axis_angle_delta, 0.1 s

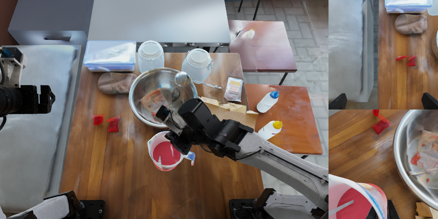R 221 -3 165, 23 57 -79, 86 -50 -11, 13. L 271 356 325, 48 0 -88, 0 -100 0, 95. Camera -2 24 861, 41 -2 -91, -1 -100 1

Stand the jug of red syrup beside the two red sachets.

right position: 2.3 5.0 0.7; rotation: 0.25 -0.95 -0.21 4.3; gripper: 0.0
left position: 0.0 0.0 0.0
